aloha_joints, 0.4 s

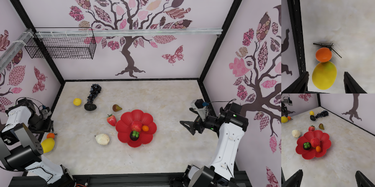R joints -35 64 65 -79 -63 -76, 236 -286 274, 58 68 -44, 75 -66 -2, 92. L joints 33 96 72 -62 0 30, 259 477 95, 5 4 -100, 6 -100 -3, 59. Camera -126 -54 888, 64 -1 -77, -2 -100 0
[0.580, 1.684, 1.256, -1.088, 0.007, 0.523, 0.63, -0.614, 1.124, 1.139, -1.375, -1.107, -1.325, 0.98]

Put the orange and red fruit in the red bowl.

[0.462, 1.817, 1.302, -1.097, -0.209, 0.377, 0.69, -0.614, 1.124, 1.139, -1.375, -1.107, -1.325, 0.99]
